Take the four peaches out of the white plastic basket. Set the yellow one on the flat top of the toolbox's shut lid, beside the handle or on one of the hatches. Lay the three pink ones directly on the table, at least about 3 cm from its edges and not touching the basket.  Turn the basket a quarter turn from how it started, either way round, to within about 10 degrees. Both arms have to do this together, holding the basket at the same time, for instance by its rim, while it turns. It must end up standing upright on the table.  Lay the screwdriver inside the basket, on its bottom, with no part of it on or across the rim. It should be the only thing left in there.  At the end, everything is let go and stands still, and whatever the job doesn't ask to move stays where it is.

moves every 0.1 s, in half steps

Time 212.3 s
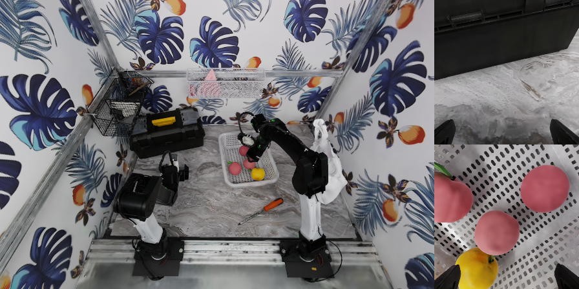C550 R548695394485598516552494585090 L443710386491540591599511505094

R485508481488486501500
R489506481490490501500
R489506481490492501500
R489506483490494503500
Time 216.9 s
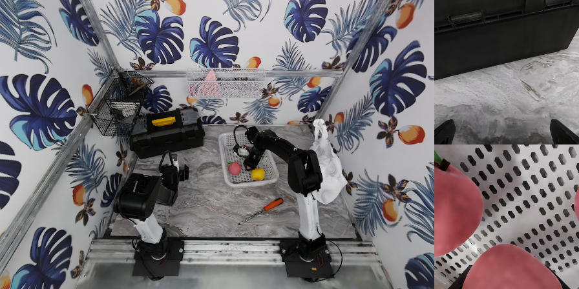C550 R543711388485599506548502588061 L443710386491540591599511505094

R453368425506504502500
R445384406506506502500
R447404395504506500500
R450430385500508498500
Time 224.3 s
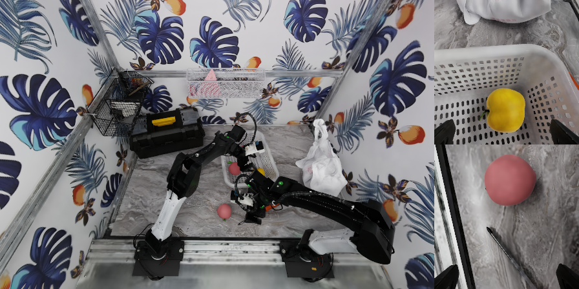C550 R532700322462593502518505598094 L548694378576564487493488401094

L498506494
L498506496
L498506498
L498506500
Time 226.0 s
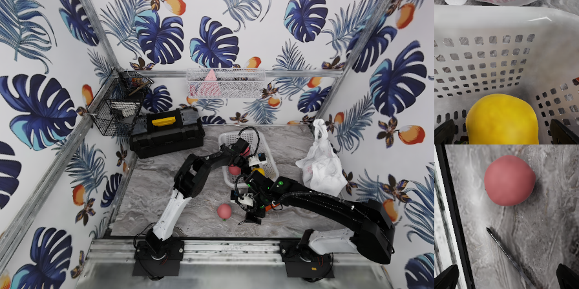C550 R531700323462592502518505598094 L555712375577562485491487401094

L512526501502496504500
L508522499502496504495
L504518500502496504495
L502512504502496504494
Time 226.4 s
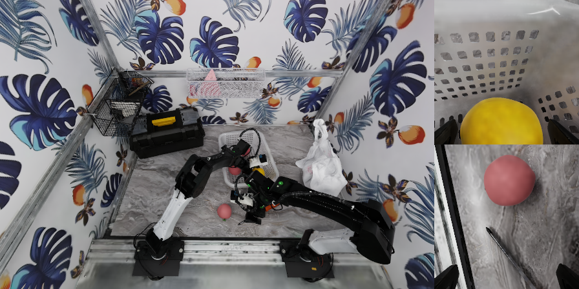C550 R531700323462592502518505598094 L556714374577562485491487401089

L500512504502496504494
L500512504500496504494
L500512502502496504494
L500510502502496504494
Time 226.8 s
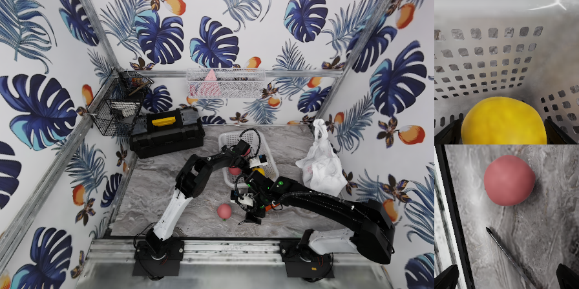C550 R531700323462592502518505598094 L556715375576563486492487401081

L500506502500496502494
L500502500500498500494
L500500500500498500494
L498500500500500500494
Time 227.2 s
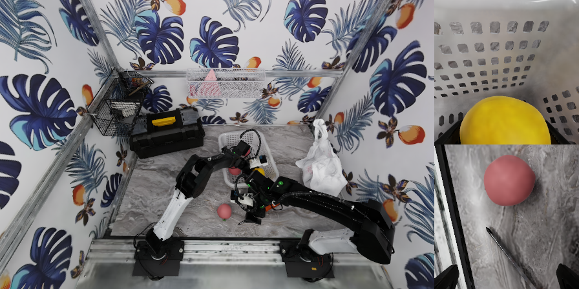C550 R531700323462592502518505598094 L556716375576564487493487401072

L500496500500500500494
L500496500500500500494
L500496500500500500494
L500496500500500500494
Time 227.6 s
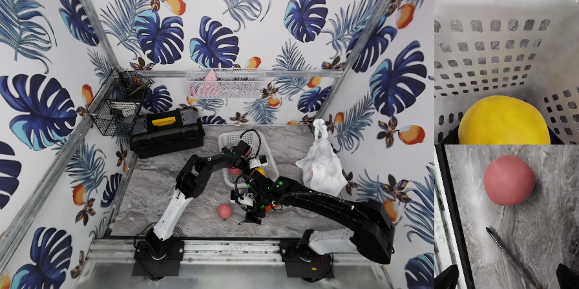C550 R531700323462592502518505598094 L556716375576564487493487401065

L500496500500500500494
L500496500500500500494
L500496500500500500494
L500496500500500500495
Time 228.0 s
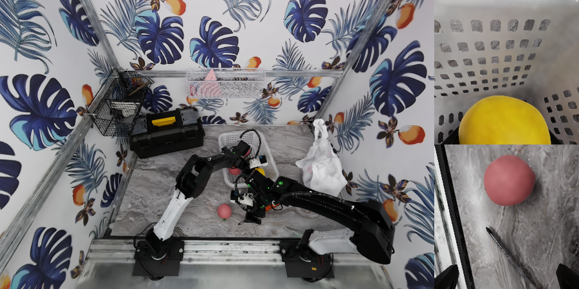C550 R531700323462592502518505598094 L556716375576564487493487401062

L486488507497492508507
L473478514493484517500
L450450530490468525500
L431424545490456533500
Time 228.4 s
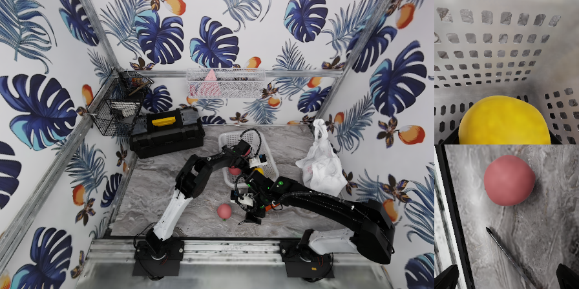C550 R531700323462592502518505598094 L553716375571569489501482402062

L414394562492446533500
L405368581498440528500
L398360585502436524500
L391370582502434522500
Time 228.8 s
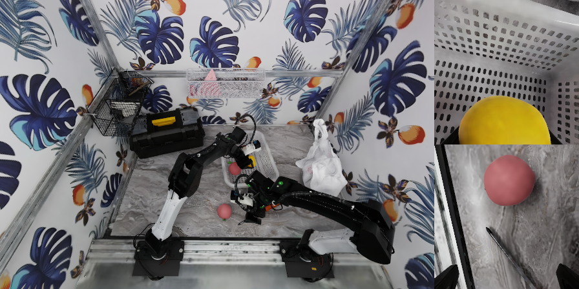C550 R531700323462592502518505598094 L541701387562579506531483406062

L385388576503434520500
L381400576503434518500
L375408577505434516500
L373404581509434511500
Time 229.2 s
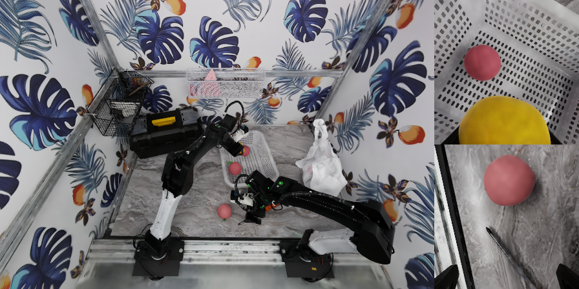C550 R531700323462592502518505598094 L524690399549584523560487421062

L371402579513434507500
L371400579516436505500
L373396579520436501500
L373396581522436498500
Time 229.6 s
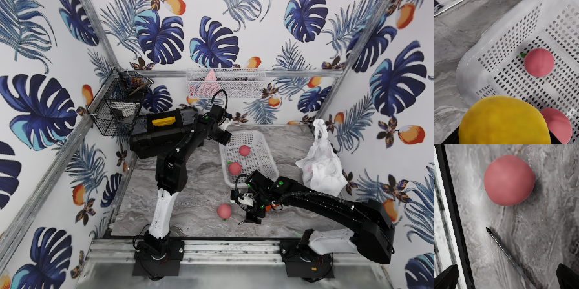C550 R531700323462592502518505598094 L506682411536585540582492443062

L373394581526434496500
L373394583530434496500
L372396585534436494500
L374398587535436492500
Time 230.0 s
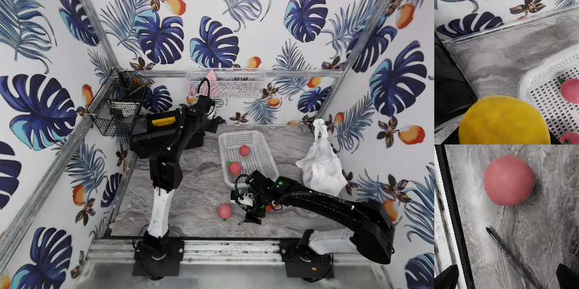C550 R531700323462592502518505598094 L488671423522579557595496470062

L372404593541436487500
L375412601547436485500
L385444598545440483500
L396464595545442483500
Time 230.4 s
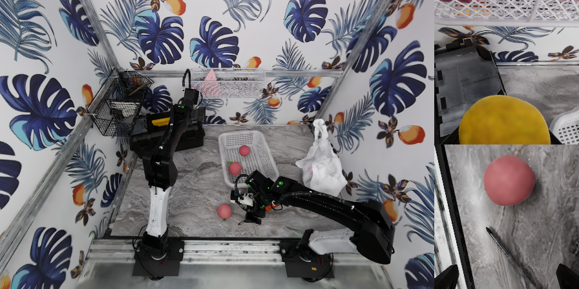C550 R531700323462592502518505598094 L471662436507567574600492498062

L415494580539452483500
L433504569535460486500
L448508556529468488500
L457498547529474490500
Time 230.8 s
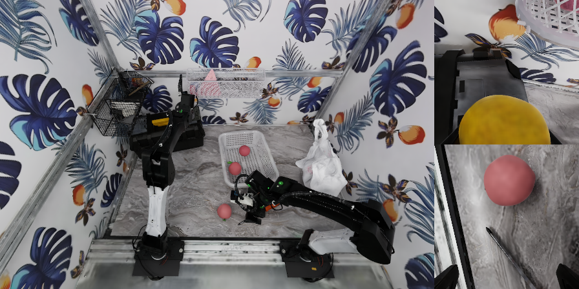C550 R531700323462592502518505598094 L463667443498561580598486513062

L465498541526478494500
L468508532520482497500
L470502526516484497500
L471504522514486499500
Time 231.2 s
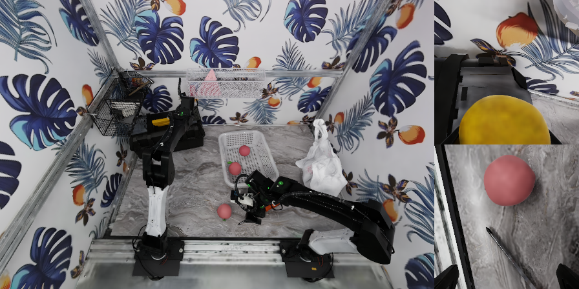C550 R531700323462592502518505598094 L461670446495555583597482518062

L473502518510488499500
L477502516508490499500
L479498513508492501500
L479498513506492502500
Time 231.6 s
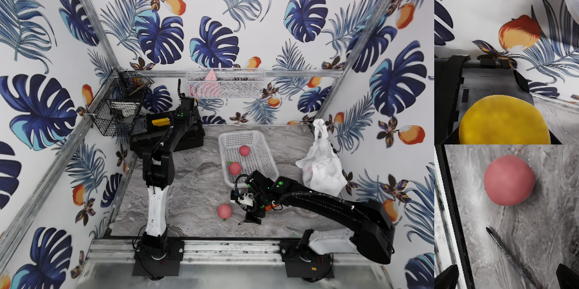C550 R531700323462592502518505598094 L460670447493554584596481520062

L479500513506494502500
L479500511506494502500
L483500511506494502500
L488500507
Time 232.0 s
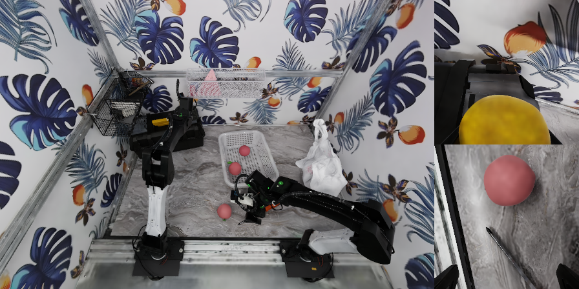C550 R531700323462592502518505598094 L458670448491552585596481522062

L496502504502498502533
L502502500500500500533
L502504500498500500519
L502506498
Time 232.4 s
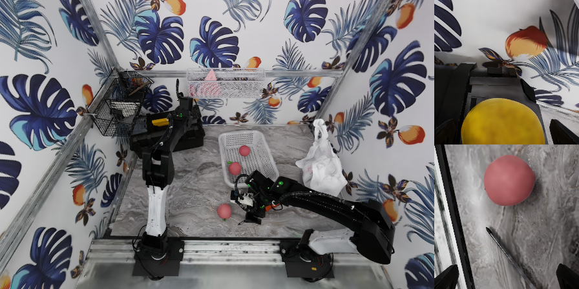C550 R531700323462592502518505598094 L457669449490550586596481522094

L502504498
L502502498
L502500498
hold
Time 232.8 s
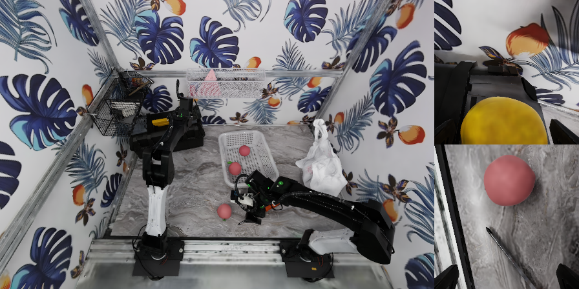C550 R531700323462592502518505598094 L457670449490551585596481523094

hold
L502496500
L502492500
L502490502
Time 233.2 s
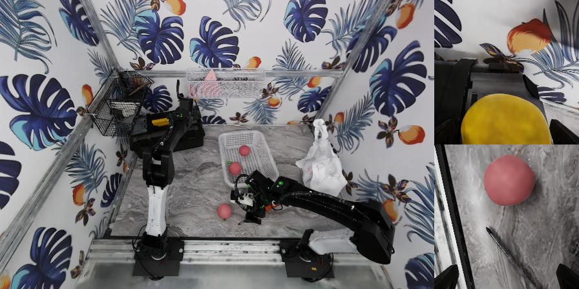C550 R531700323462592502518505598094 L457671449490552585596482523094

L502490502
L502492502
hold
hold
